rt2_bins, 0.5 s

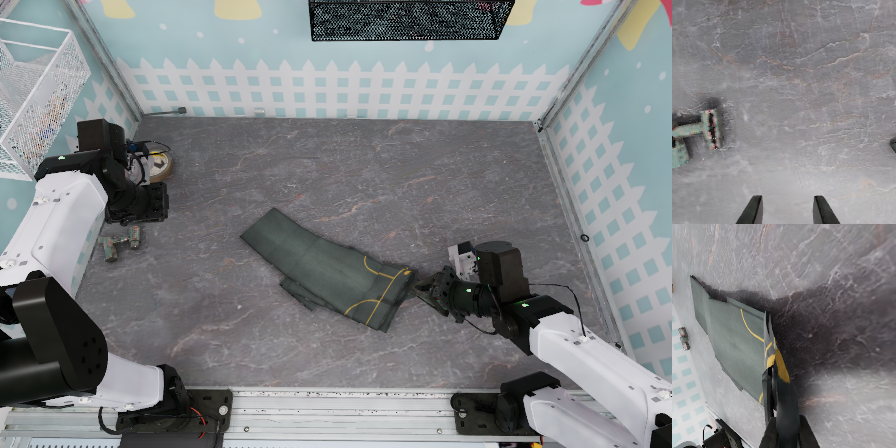R 218 -146 65, 36 66 -66, -27 -60 -75, 11. L 342 375 140, 33 4 -94, 14 -99 0, 31. Camera -43 23 781, 50 -1 -87, 1 -100 1

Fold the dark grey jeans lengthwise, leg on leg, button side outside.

0 127 126 127 128 128 128 255 128 128 128 128 128 128 169
